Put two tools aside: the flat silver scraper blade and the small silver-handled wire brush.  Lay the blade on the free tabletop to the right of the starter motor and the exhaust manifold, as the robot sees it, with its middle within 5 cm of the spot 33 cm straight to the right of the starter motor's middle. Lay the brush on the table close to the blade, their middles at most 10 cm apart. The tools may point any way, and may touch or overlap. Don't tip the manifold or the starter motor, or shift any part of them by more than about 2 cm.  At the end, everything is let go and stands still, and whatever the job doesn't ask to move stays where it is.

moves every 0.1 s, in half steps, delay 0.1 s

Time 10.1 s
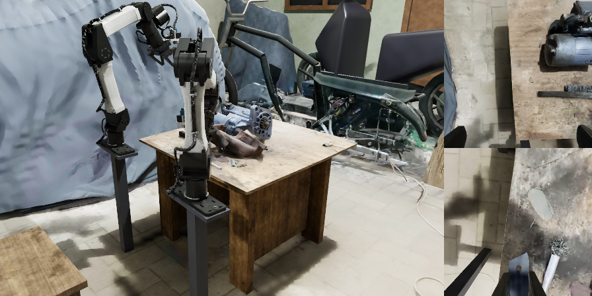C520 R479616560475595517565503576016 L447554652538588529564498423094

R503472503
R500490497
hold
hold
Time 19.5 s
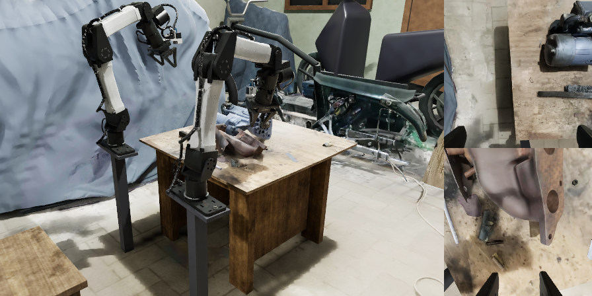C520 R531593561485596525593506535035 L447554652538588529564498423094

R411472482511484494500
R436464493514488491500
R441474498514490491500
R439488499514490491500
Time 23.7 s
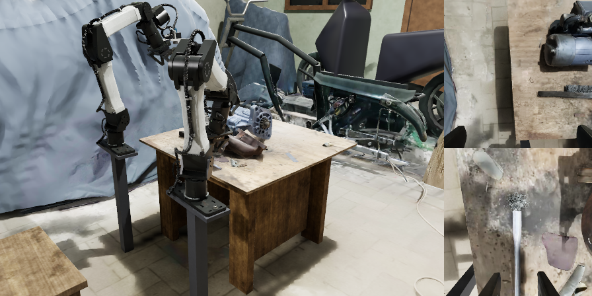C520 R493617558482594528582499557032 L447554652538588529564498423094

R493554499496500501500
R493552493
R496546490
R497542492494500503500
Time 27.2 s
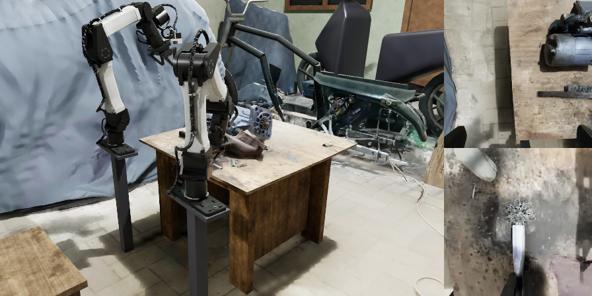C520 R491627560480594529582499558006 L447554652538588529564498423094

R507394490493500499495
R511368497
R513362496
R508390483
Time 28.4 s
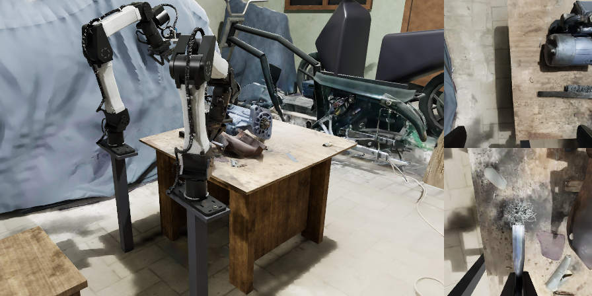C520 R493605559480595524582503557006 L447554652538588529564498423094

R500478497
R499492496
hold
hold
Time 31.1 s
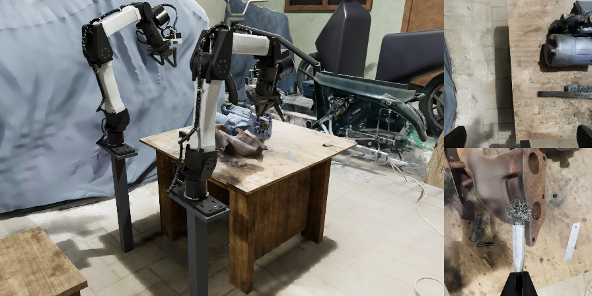C520 R535585565491594532592496539006 L447554652538588529564498423094

R551518511494504509495
R547528510493504510495
R545532511494506511495
R562536519494508511495
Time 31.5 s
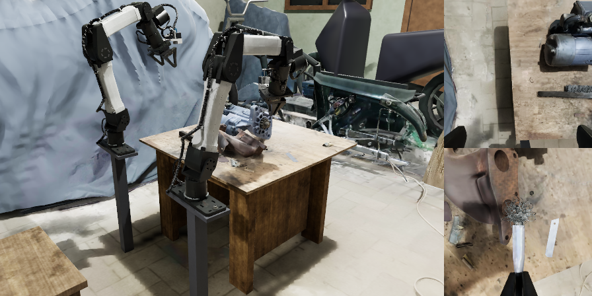C520 R547585568493594533594495535006 L447554652538588529564498423094

R547536512494506511495
R541548512493508510495
R538558515494508511495
R552566524494510511495
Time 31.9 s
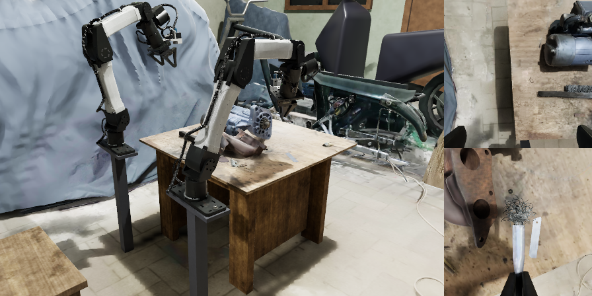C520 R557589572494594533595496531006 L447554652538588529564498423094

R543560517494510511495
R537570517496512510495
R533576521497514509495
R541586529499514504495
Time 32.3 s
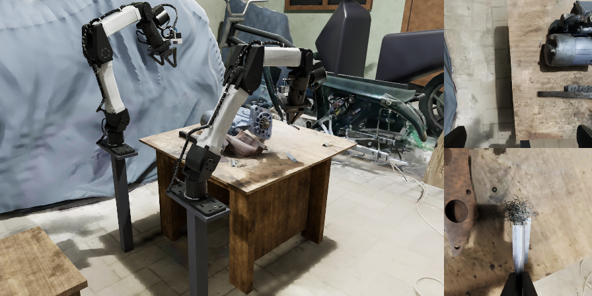C520 R563596574492595531596499528006 L447554652538588529564498423094

R538576527499512504495
R541580527500514503495
R545580531500516500495
R550584532500516500495
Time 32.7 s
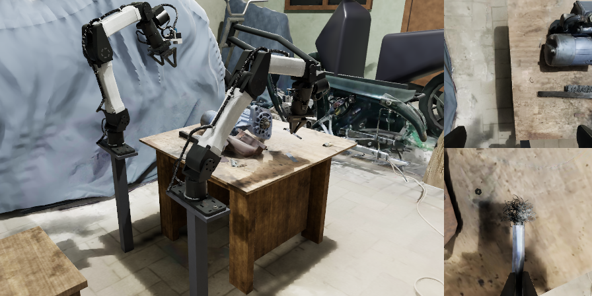C520 R567605577491595531597501523006 L447554652538588529564498423094

R541576527500514500495
R533574518499512501495
R526566511500510500495
R524564510499508499495
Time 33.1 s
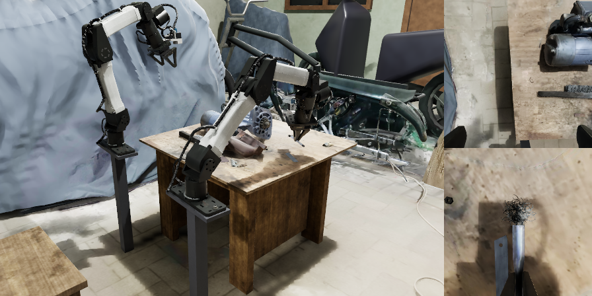C520 R572614581493595532598501519006 L447554652538588529564498423094

R520568508497508500495
R511564503496508504495
R506564497494506506495
R503562494494506506495
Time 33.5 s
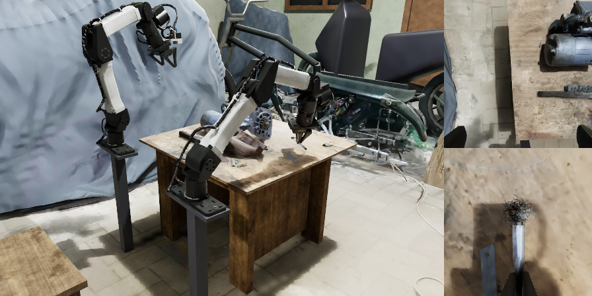C520 R575617583495594534598499517006 L447554652538588529564498423094

R501564493493504504495
R499564490494504506495
R499566490493504507495
R497566492493504507495
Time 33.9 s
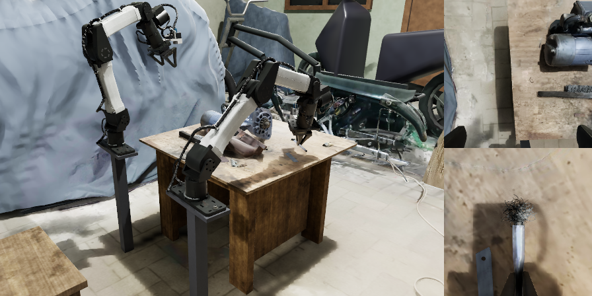C520 R575619583496594534599498517006 L447554652538588529564498423094

R499562493494504506495
R497558492493504504523
R496554490493504504523
R497550492494504506517
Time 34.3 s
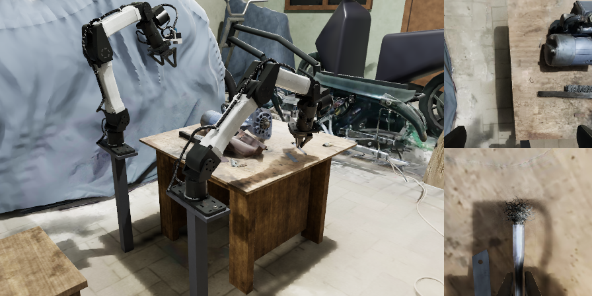C520 R575621583496594534599498517019 L447554652538588529564498423094

R497548492494504506500
R497546492493504507500
R496542490493504507500
R497532492493504504500
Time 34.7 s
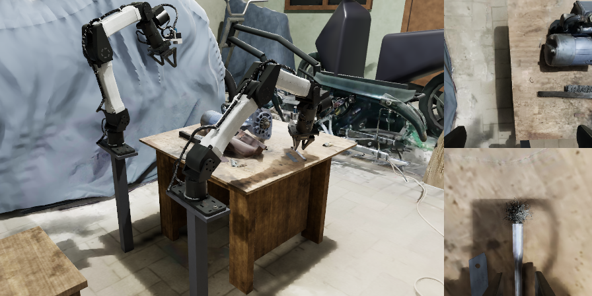C520 R575624583495594533599500516028 L447554652538588529564498423094

R499514496
R503502497
hold
hold
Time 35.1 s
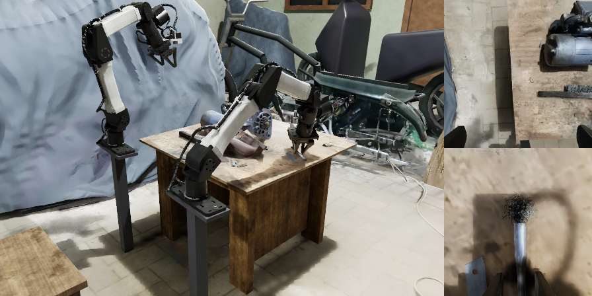C520 R575627582494594532599502515028 L447554652538588529564498423094

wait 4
R499474499
R499446496
R501406490500500500517
R498368484501498501517
R497348475503498503527
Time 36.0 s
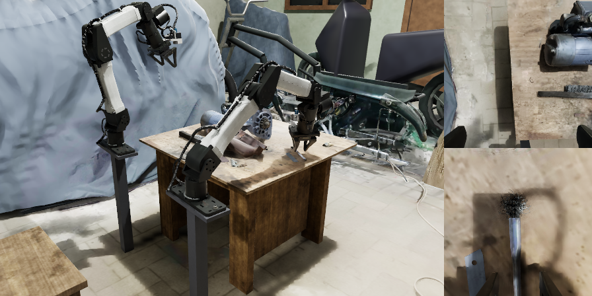C520 R576622582496595530599500514040 L447554652538588529564498423094

R490346462501498504518
R480374458500496508518
R471404461499494510509
R466450472496492513505
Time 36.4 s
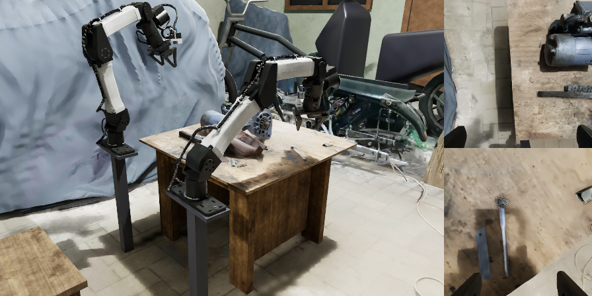C520 R581598579502594534599494511070 L447554652538588529564498423094

R465484482496492516500
R469498489497492514500
R475494495499492510500
R480484497503492506500
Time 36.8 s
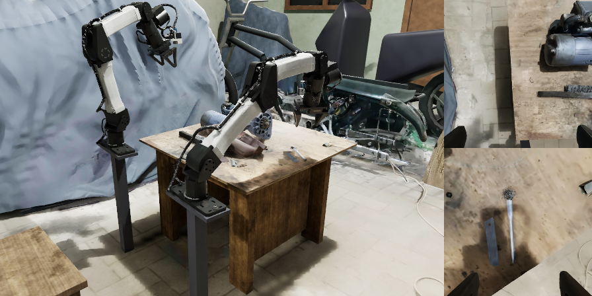C520 R579598576498595531599499512070 L447554652538588529564498423094

R483482500504492504500
R484484502504494504500
R487484504506496503500
R492486506506498503500
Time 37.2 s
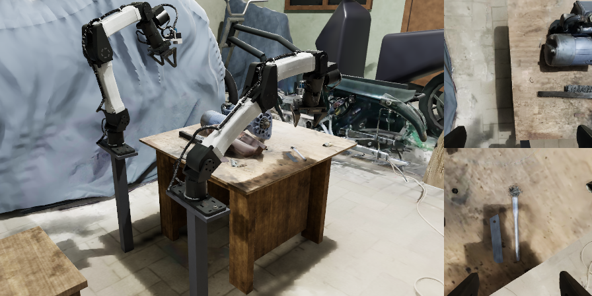C520 R577597576495595530599500514070 L447554652538588529564498423094

R494490503
R497490503
R500494503
R501494501
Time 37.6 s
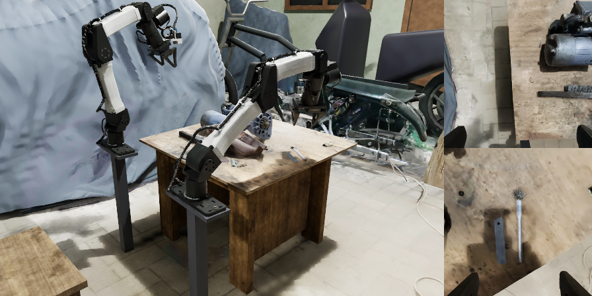C520 R576596576494595531599502515070 L447554652538588529564498423094

hold
hold
hold
hold
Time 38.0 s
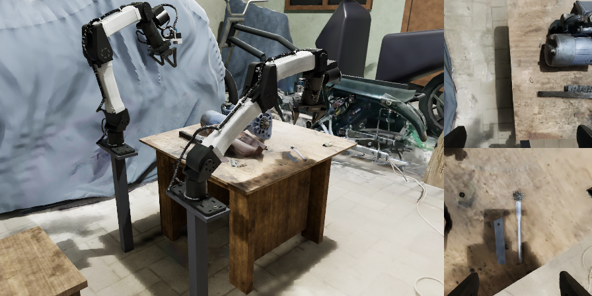C520 R576596576494595532599501515070 L447554652538588529564498423094

hold
hold
hold
hold
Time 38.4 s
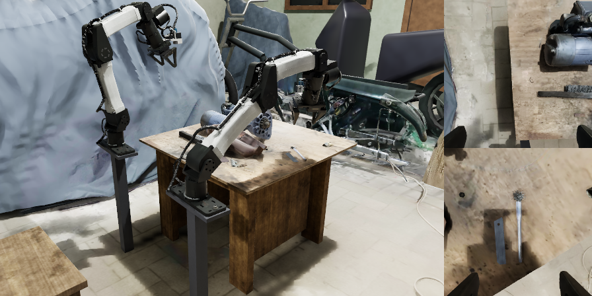C520 R576596576494595532599501515070 L447554652538588529564498423094

hold
hold
hold
hold
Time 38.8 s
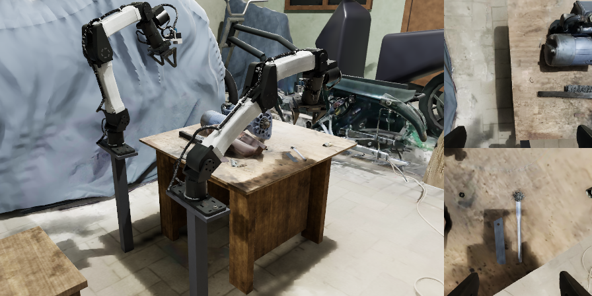C520 R576595576494595532599501515070 L447554652538588529564498423094

hold
hold
hold
hold
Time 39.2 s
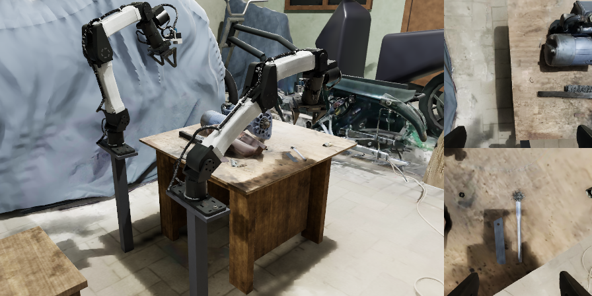C520 R576595576494595532599501515070 L447554652538588529564498423094

done
